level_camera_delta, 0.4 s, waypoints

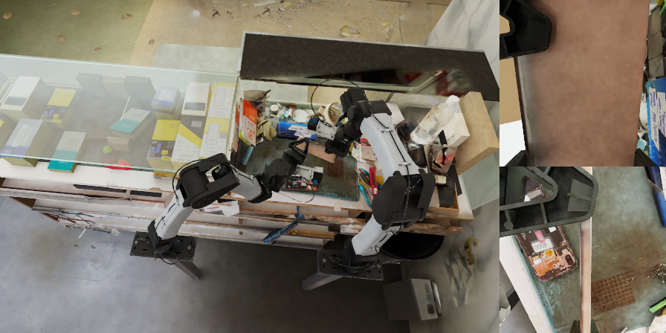R 280 814 489, -21 97 10, 45 0 89, 5. L 205 838 517, 61 2 79, -2 100 0, 67. Camera 982, 2 89 46, 100 -2 0

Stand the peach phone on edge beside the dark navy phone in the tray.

R500500499499500500495 L500501500499500500523
